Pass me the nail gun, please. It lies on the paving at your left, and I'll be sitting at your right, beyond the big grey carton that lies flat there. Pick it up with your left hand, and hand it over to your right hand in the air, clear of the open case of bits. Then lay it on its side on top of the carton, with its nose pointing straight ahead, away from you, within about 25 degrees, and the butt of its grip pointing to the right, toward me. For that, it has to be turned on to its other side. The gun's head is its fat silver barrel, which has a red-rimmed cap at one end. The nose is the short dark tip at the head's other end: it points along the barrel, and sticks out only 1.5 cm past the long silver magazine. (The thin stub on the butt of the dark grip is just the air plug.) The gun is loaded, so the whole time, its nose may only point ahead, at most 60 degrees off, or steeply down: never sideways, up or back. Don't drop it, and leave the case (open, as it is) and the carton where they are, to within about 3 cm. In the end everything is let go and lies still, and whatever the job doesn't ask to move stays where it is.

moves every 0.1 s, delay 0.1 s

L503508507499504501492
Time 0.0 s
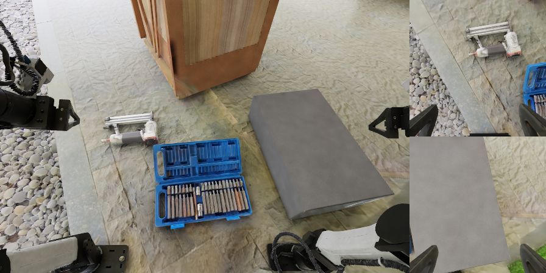C557 R622594320503589545600497499094 L414594323500589545600500500094

L506515515498508502492
L509525524497513504495
L512529531497518505500
L512530533497520506500
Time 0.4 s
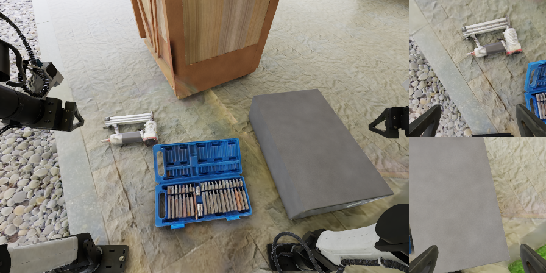C557 R622594320503589545600497499094 L415600326502591541600501493086

L511528534498521506500
L512529533499522506500
L513530532498523506500
L514531531498524506500
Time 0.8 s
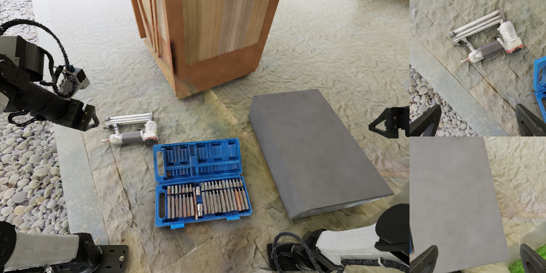C557 R622594320503589545600497499094 L418610335505593535596505474086

L514531532498525506500
L514531530497526506500
L514531529497528506500
L513529528497529506500
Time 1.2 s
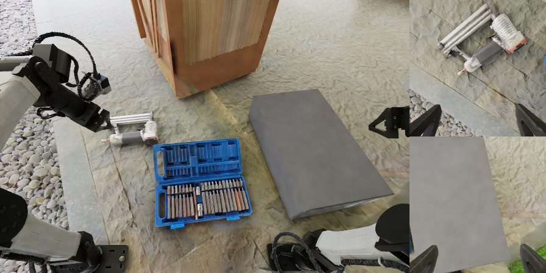C557 R622594320503589545600497499094 L422621343507596528587507452086

L513524528498529506500
L512520527499529506500
L512519524499529506500
L511520521498529506500
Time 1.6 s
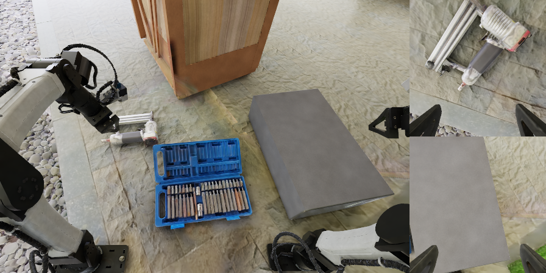C557 R622594320503589545600497499094 L425631349508598520571508430086

L509521518497529506500
L507513513498522505500
L505512509498521505500
L504511507497520506500
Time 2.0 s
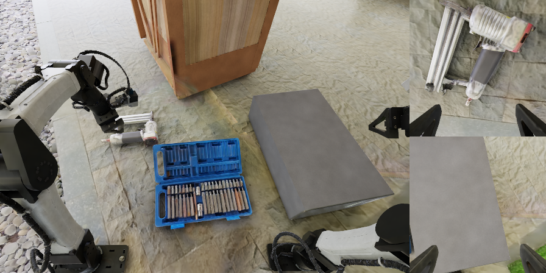C557 R622594320503589545600497499094 L427638354508599514552508415086

L504511506497518505500
L504513504496518505500
L503512502495517505500
L502509502496516505500
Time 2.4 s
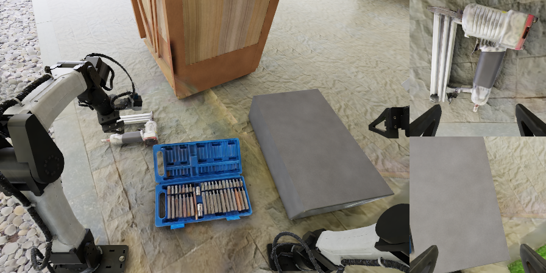C557 R622594320503589545600497499094 L427642356507599512538509408086

L503509500495515505500
L503507496495511503500
L502507496495511503500
L502508495494512504500
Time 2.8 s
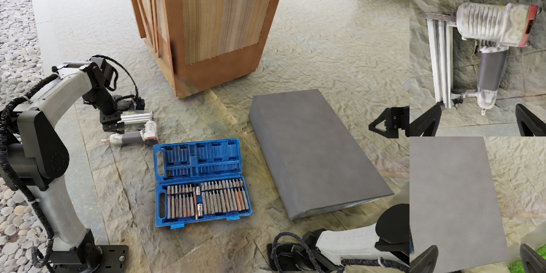C557 R622594320503589545600497499094 L427644358505599511526510404086

L502508495494512504500
L502507494494509503500
L502504492494506502500
L502502492495504502500
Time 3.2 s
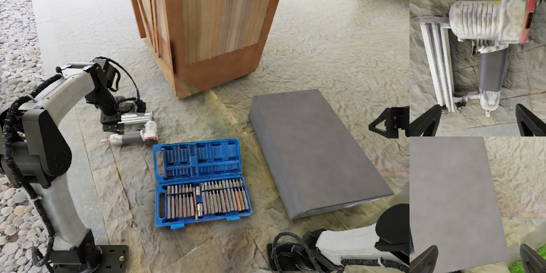C557 R622594320503589545600497499094 L427646359503599510518509402086

L502502492495503501500
L502502492495502501500
L502502493495502501500
L502502494496501501500
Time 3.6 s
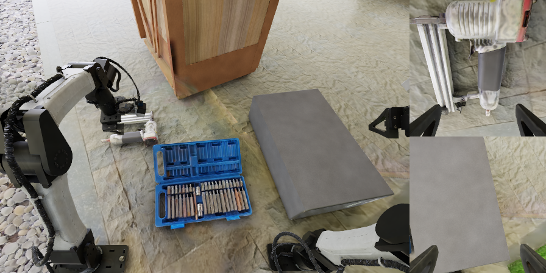C557 R622594320503589545600497499094 L427646358503600509516508402086

L501501495497501500500
L500500497
hold
hold
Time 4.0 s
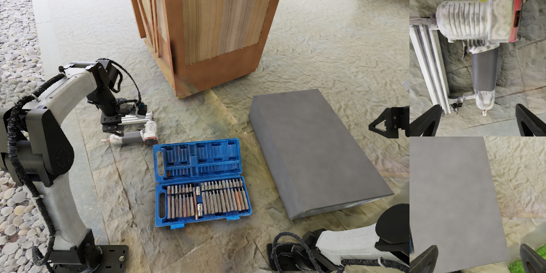C557 R622594320503589545600497499094 L428646356502600505514505401086

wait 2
L502515499
L503528498500499500500
L503530498
L504531501
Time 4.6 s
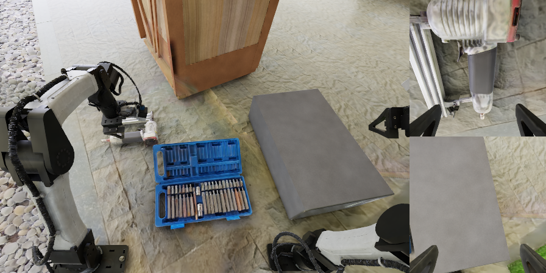C557 R622594320503589545600497499094 L428650355502600503514502401086

L505528506503500500500
L505528505
L505524505
L503521504503499501494
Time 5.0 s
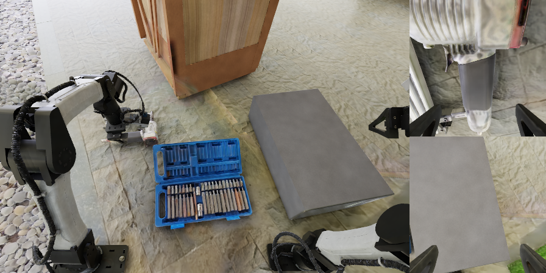C557 R622594320503589545600497499094 L429657354502600502513501401086

L502519504503499501494
L502518504503499500500
L502517504
L501517503
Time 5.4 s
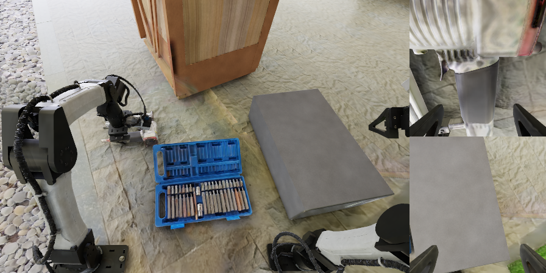C557 R622594320503589545600497499094 L429661354502600502513502401081

L501516502502498500481
L501516502502498500481
L502514502502499500491
L501511502
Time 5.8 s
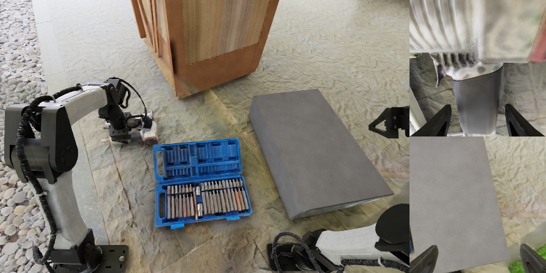C557 R622594320503589545600497499094 L429664355502600503513503401062

L501509501
L501508501
L501508500
L501507500
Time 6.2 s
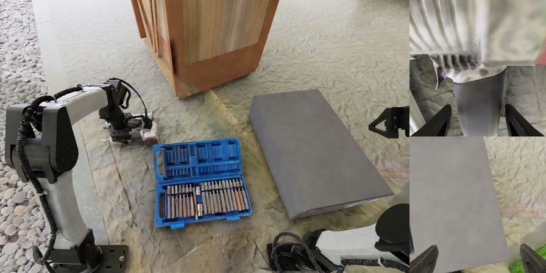C557 R622594320503589545600497499094 L429665355502600504513503401062

L501506500
L501503502
L501501502
hold
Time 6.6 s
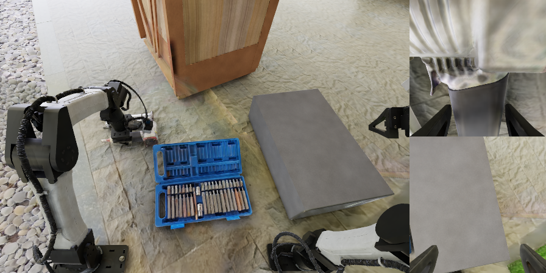C557 R622594320503589545600497499094 L429666355502600504513504401062

hold
hold
hold
L500500499499500500460
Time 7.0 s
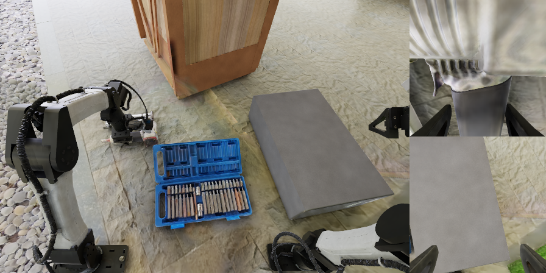C557 R622594320503589545600497499094 L429666355502600505514505401062

L500500499499500500460
L500499500499500500460
L500499500500500500460
L500499500500500500460
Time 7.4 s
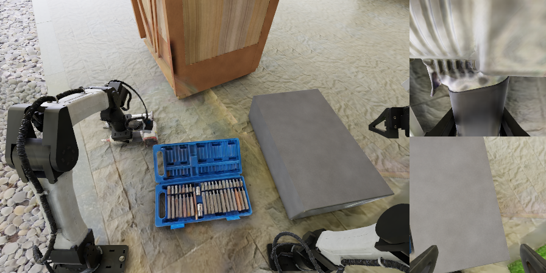C557 R622594320503589545600497499094 L429666355502600504514504401044

L500485500
L500470500
L508451506504499496490
L515431512509498492490
L515434515511498491490
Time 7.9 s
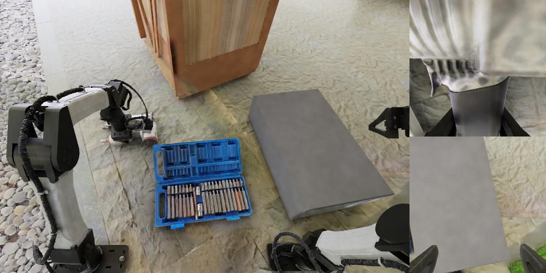C557 R622594320503589545600497499094 L429665353501600500515500401044

L515439521514499492490
L514445521515500492490
L513449519515500492490
L512450518514501492490
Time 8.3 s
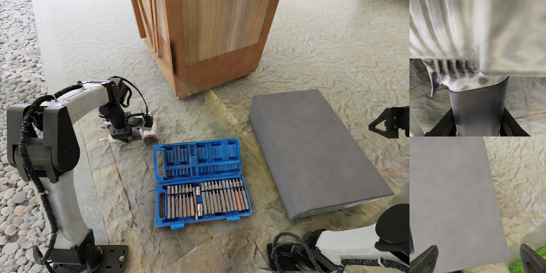C557 R622594320503589545600497499094 L430662353502600498517498401044

L512450519515501492490
L511451519515501493490
L509455517514501494490
L506461513512501496490
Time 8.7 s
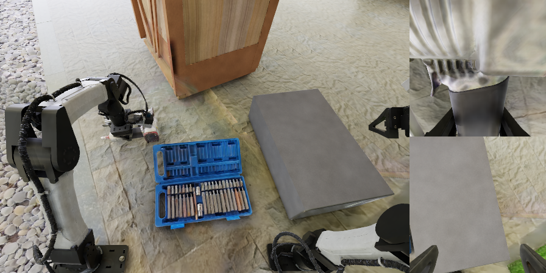C557 R622594320503589545600497499094 L432658355505600501517500401044

L504469509509500497490
L502481505506500499490
L500492503503500500490
hold
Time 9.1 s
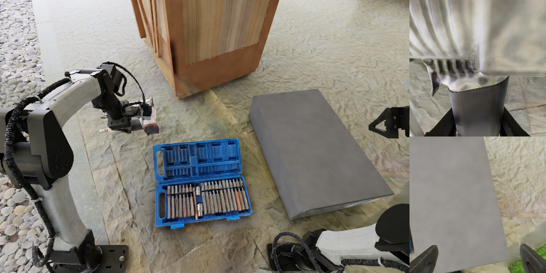C557 R622594320503589545600497499094 L433649357509599509517508402044

L499504502
L499504502
L499504503
R497499503501499501500 L506491506504500496490
R495499505503497502500 L514478509508499492490
R493498508504496502500 L520466512511499488490
R490497512506494503500 L527455511513499484490
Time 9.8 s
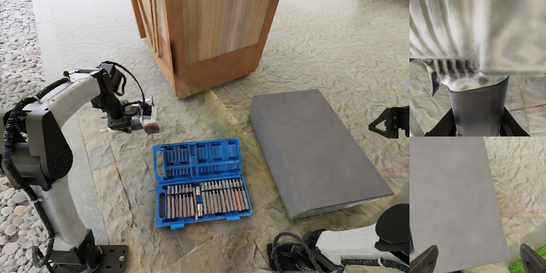C557 R622594320503589545600497499094 L434648357511599510517508402044

R485496515507492505500 L533447510515500482490
R482495518508490506500 L537445509515501480490
R479495520510488507500 L540447507514503479490
R479495521511487507500 L543451506513504478490
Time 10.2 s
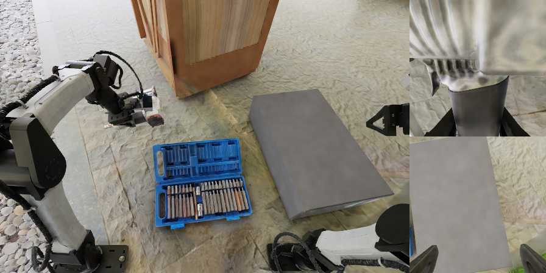C557 R620593323499587549600499503094 L442637357524595518519514403044

R478495522511487507500 L543454505512504478490
R477493523511486507500 L545455507512504478490
R476492524512485508500 L548454509513505477490
R477493524512485508500 L549453512514505476490
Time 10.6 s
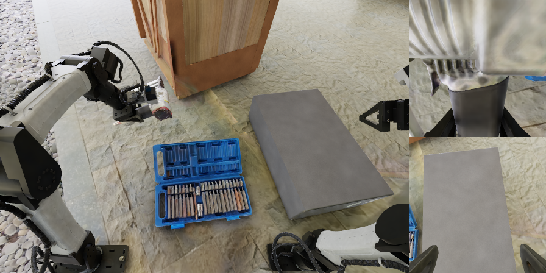C557 R616592328491583556599503512094 L452628355538590521519515403044

R476493524512485509500 L552452517515505474490
R475493524513484509500 L553450520516505473490
R475492523513484509500 L554448522517506473490
R475492523513484509500 L555446521516507472490
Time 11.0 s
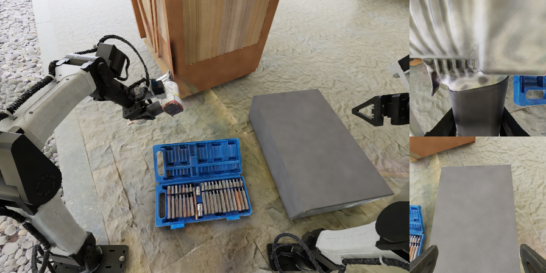C557 R611591333480576562597507523094 L463622354551583522520513403044

R474492523513484509500 L557444521516507471490
R474492522513484509500 L557442521517508470490
R474491522513484509495 L559444520516509470490
R474490521514484510495 L560445519514510470490
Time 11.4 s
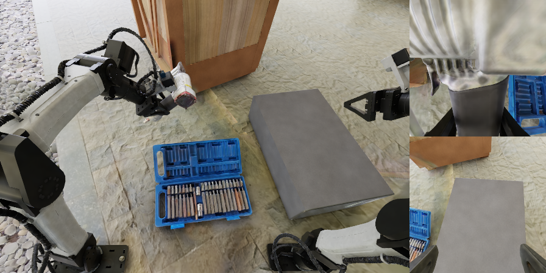C557 R606589339468569566593510535093 L476616355565573522521511403044

R474490521514483510500 L560447518513510470490
R474490520514483510500 L562449518513511470490
R474490520514483510500 L562454518512512470490
R474490518513483510500 L561458518510512470490
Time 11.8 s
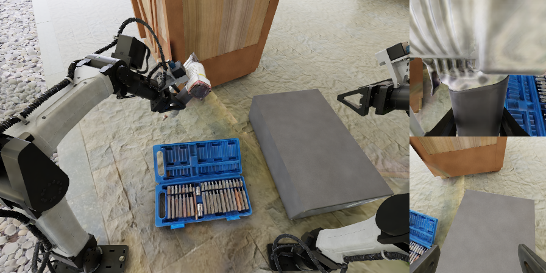C557 R600588345456559568588512546090 L490608354577561520520506402044

R474490517513483510493 L561461518509513471490
R475489516514483509493 L561463518509514471490
R475488515514484509500 L560463516510514472490
R475489514514484509500 L560461513511515472490
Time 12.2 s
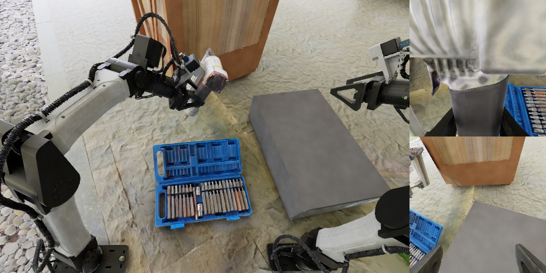C557 R595586351445549567581511558083 L504604354587547512516496401044

R475490513513483510500 L559458509512516471490
R476491513513483510500 L558456507513516471490
R477491512512484510492 L557455504514516472490
R477489510512484509492 L556454501515516472490
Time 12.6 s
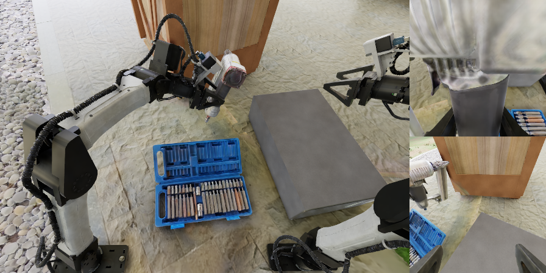C557 R590585355434539564573510568082 L520602353594534502508485401044

R478489509512485509500 L554455499516516473490
R479490508511485509500 L552456495517515473490
R480490507512486508500 L550457493517514474490
R481490505511486508500 L547458491517513474490
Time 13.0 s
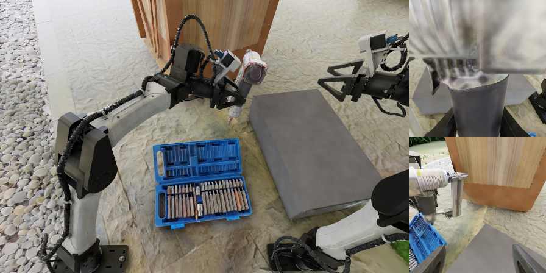C557 R585584359426530560565507576076 L535598350598519491495478403044

R483491504510487508500 L543459490518511474490
R485493503508488507500 L537461490519509475490
R487494502507490506500 L530463491519506477490
R488493500506491506500 L524463495519504478490
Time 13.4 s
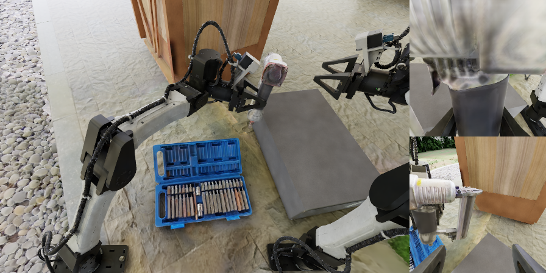C557 R582583361421524556558504581076 L549596345597508479482474405044

R489492499505492505500 L515465500520500479490
R491495498503493505500 L511467502520499479490
R492497498502494505500 L509469503520497480490
R493496498502495504500 L510472504520497481490
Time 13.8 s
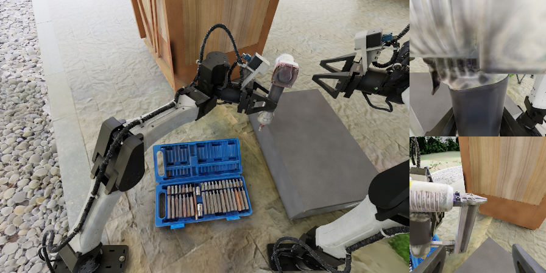C557 R581582362419521554556502583076 L554593341596502473475474407044

R493496498502495504500 L512474504519496481490
R494497498501496504500 L512475503519496481490
R497499499500497503500 L512475503519496481490
L511475503519496481490
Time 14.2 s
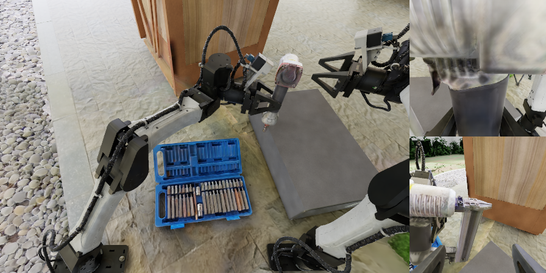C557 R579581362416518552553501585076 L556593340596499471472474408044

R500502500 L508474505519495481490
L505474507519494482490
L502474509519493482490
R500499498 L502474510519493482490
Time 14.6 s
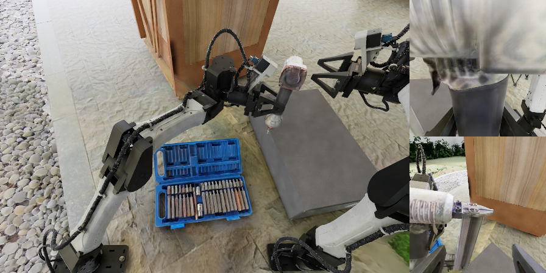C557 R579581362415516551552502586076 L558593338595498468469474409044

L502475510519492482490
L502476510519492483490
L501477509517492484490
L501477509516492485490
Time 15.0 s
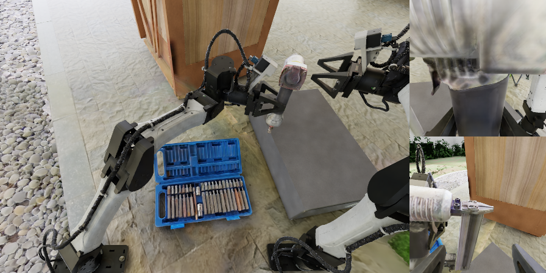C557 R579581362415516551552502586076 L559592339595496468468477408044

L500476507515493486490
L498476504514494487490
L497476501512496489490
R500498500 L497479499510498491490
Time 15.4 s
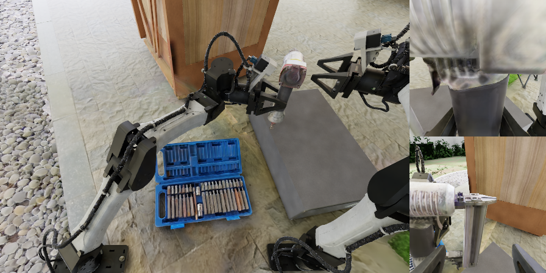C557 R579581362415517551552503586076 L560591341596493473472485405044

R500498500 L497483498508499493490
R500498500 L497487497506500495490
R500498500 L498490498504500496490
L498493499
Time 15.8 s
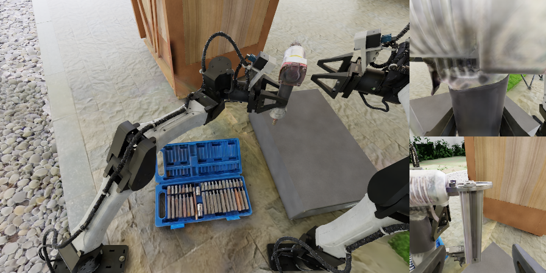C557 R579581362415517551552503586076 L559588341596489473473493404044

L499495499
L499497499
L499498500
hold
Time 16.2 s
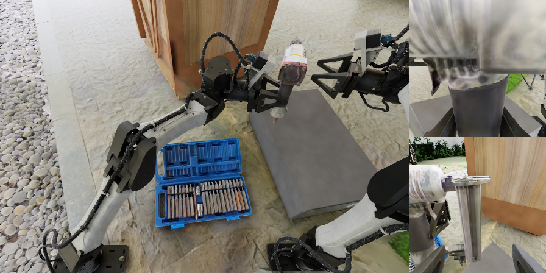C557 R579581362415517551552503586076 L559587341596488473472495404044

hold
hold
hold
hold
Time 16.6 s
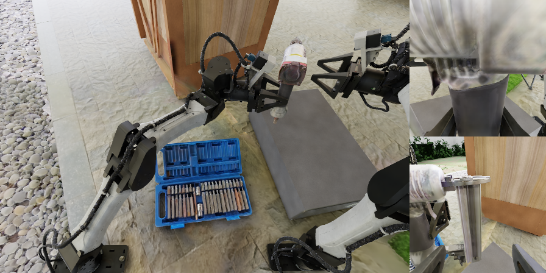C557 R579581362415517551552503586076 L559587341596488473472495404044

R489502503500496500500
R479505507499492500500
R470509510498488500500
R470519513496487501500
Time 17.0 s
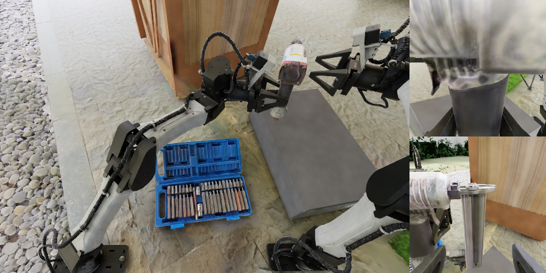C557 R575578362414516548548499588076 L559587341596488473472494404044

R481525510493491503500
R484525507493492503500
R485518505495493503500
R484514505496492503500
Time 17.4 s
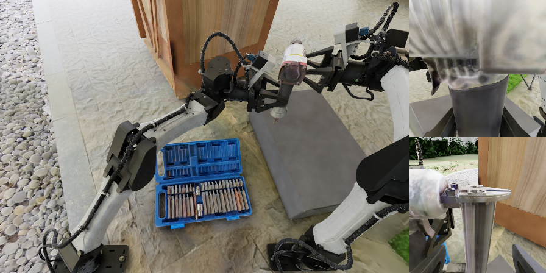C557 R568581365410518539540500592076 L559587341596488473472494404044

R485515505495493503500
R488515505495494503500
R490515504494495504500
R490514504495495504500
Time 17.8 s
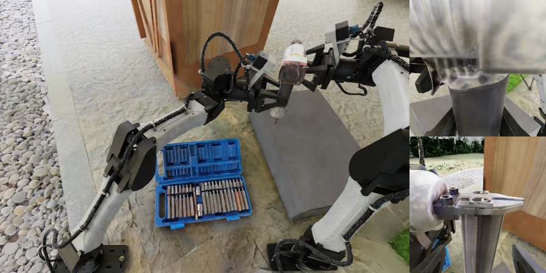C557 R563582366408519534534500594076 L559587341596488473472494404044

R493513504495496504500
R493513504495497504500
R492512504496498504500
R493512505496498504500
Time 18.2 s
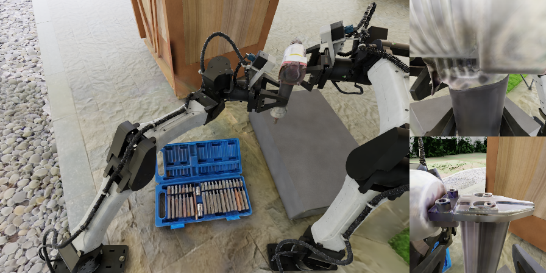C557 R561583367407519532532501595076 L559587341596488473472494404044

R494510503496498503500
R497502501499498502500
R498502500500499502460
R498502500499499502460
